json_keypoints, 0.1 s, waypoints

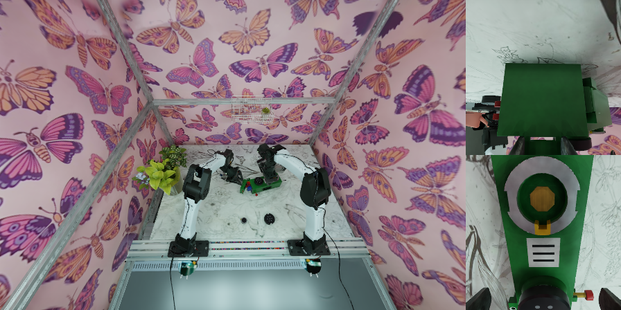R 358 -127 111, 1 1 -100, -97 -25 -1, 91. L 347 24 77, -28 -65 -71, 92 -39 0, 29. Camera -114 77 889, 65 0 -76, -1 -100 0
{"right": {"points": [357.6, -128.0, 230.9, 412.3, -112.6, 111.4, 304.6, -140.5, 110.4]}, "left": {"points": [380.7, 102.5, 161.8, 370.1, 14.5, 77.1, 324.7, 33.8, 77.1]}}

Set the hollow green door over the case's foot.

{"right": {"points": [357.0, -128.4, 231.5, 412.2, -112.1, 112.2, 303.7, -141.3, 110.9]}, "left": {"points": [381.6, 101.0, 160.6, 357.4, 18.0, 76.8, 339.0, 25.8, 76.8]}}
